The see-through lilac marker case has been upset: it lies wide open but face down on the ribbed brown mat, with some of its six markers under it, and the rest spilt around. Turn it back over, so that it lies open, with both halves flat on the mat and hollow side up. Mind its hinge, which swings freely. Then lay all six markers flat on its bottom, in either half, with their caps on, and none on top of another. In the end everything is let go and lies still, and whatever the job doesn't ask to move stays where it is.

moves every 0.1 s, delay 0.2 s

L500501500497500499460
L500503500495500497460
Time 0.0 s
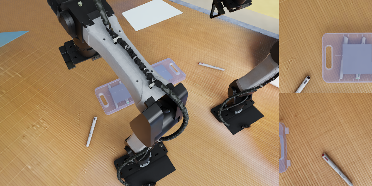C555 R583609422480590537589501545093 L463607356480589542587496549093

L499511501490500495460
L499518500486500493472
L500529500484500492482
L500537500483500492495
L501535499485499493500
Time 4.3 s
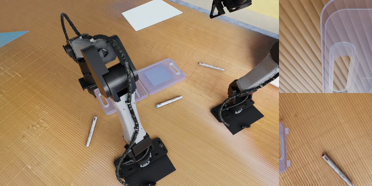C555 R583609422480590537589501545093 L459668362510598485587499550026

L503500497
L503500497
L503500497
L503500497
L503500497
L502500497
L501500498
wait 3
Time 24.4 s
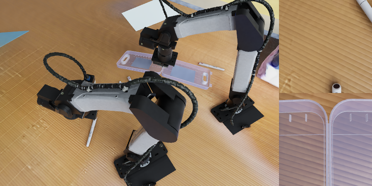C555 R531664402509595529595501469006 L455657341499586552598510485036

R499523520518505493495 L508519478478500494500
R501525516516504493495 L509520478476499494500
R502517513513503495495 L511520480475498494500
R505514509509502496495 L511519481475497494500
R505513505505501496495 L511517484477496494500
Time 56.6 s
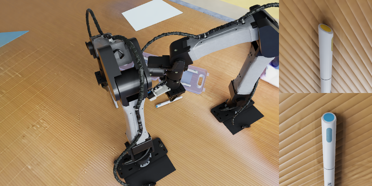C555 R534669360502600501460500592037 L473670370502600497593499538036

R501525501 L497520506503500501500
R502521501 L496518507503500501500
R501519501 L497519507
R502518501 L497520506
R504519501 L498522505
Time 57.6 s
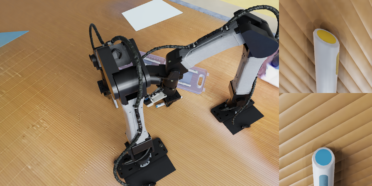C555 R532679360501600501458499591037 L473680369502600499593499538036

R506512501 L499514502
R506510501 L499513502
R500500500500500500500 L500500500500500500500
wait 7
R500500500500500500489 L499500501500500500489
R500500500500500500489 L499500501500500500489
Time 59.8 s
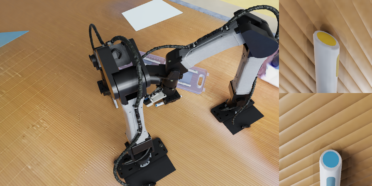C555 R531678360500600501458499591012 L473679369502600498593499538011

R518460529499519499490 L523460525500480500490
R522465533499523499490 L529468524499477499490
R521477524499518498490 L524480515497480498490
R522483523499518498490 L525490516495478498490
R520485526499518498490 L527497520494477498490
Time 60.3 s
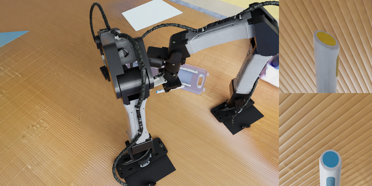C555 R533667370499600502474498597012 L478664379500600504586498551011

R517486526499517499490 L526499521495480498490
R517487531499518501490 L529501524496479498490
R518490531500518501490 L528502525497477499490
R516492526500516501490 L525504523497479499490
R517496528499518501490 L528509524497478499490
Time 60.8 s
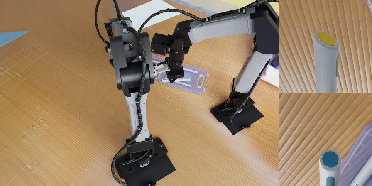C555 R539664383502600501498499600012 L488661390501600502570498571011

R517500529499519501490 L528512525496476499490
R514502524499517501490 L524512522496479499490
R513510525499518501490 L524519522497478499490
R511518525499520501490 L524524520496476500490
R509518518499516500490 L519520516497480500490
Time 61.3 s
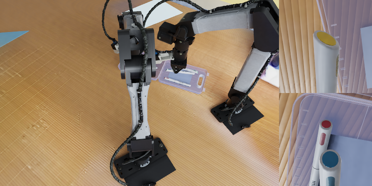C555 R545664394501600501519499598012 L497664400501600502554497584011

R509522514499512500490 L517524515498486500490
R507524510499508501490 L514526512498490500490
R507526508499505501490 L510527512499493500490
R506526506499504500490 L510528510499496500490
R503520503 L508522507
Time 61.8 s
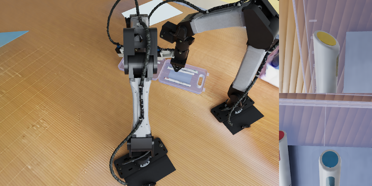C555 R547671402501600501533499594012 L502671405501600500538499593011

R501514501 L506519504
R502509500499501501514 L505516500498499500514
R503506498499501501505 L505515497497499500505
R505504497499501500510 L505513497496499500510
R506504496 L505512496496500500500
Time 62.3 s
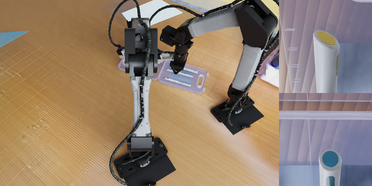C555 R547677404501600501535499594017 L503675408501600503535497593016

R506492497 L505501496496500500500
R506481497 L505490495496500500500
R511461498 L502470492496500500500
R514441500 L500452489497500500500
R523431501499501501516 L495440479497500500516
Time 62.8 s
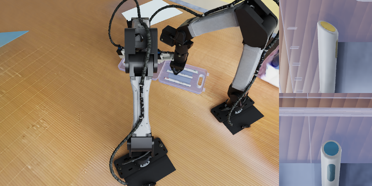C555 R548676403502600500535499594023 L503674408501600502535498594022

R532431499498501500516 L491433471497500500516
R540445495496500497508 L487439465497500500508
R542456492495499496500 L484449464496500500500
R532473489495498496500 L489471471495500500500
R521484488496498498500 L496486481495501500500
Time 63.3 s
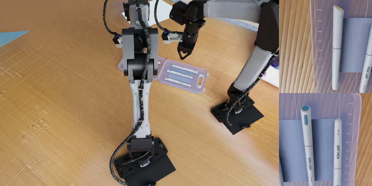C555 R555651408499600503538497593038 L500651402501600503534496594038

R511492489497498499500 L500495490496502500500
R507494492 L501496494
R505494493 L501496496
R504494494 L501496497
R504494494 L501496498
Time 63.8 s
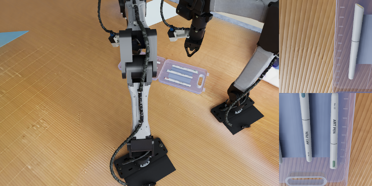C555 R559648407502600500536499593038 L498648398501600500535499594038

R504494495 L501496498
R504494495 L501497498
R504494495 L501499498
R504494495 L501499498
R504494495 L501499498
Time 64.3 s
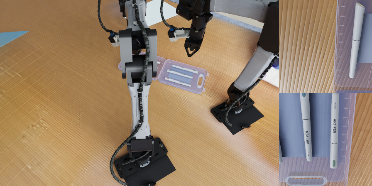C555 R560648407502600500536499593038 L498648397501600500535500594038

R503495495 L501499498
R502496496 L501499498
R501499497 L501499498
L501499498
L501499499
hold
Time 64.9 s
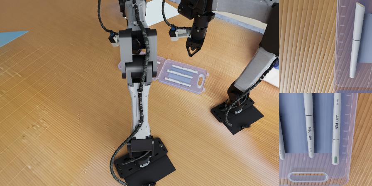C555 R560647406501600500536499593038 L498648397502600500535500594038

hold
hold
hold
hold
hold
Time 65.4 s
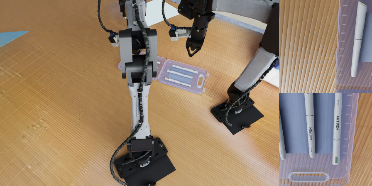C555 R560647406500600500536500593038 L498647397502600499535500594038

hold
hold
hold
hold
hold
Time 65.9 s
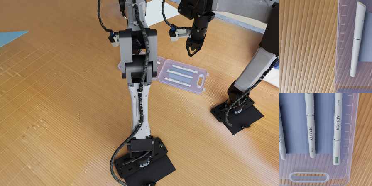C555 R560647406500600500536500593038 L498647397502600499535500594038

hold
hold
hold
hold
hold
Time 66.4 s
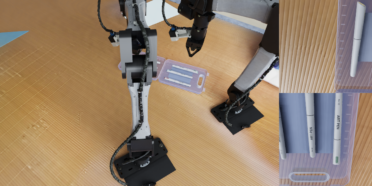C555 R560647406501600500536500593038 L498647397502600499535500594038

hold
hold
hold
hold
hold
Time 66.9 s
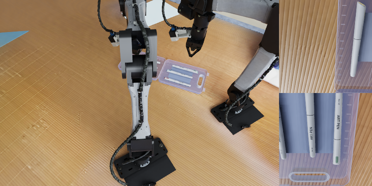C555 R560647406501600500536500593038 L498647397502600499535500594038

done
